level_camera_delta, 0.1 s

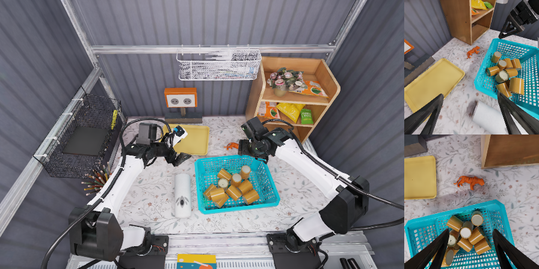R 202 676 455, -2 89 45, 99 9 -13, 74. L -87 639 448, 71 56 43, 52 1 -86, 90. Camera 873, -1 77 63, 100 1 0

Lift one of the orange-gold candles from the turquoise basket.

R501527471489502492501 L500500500
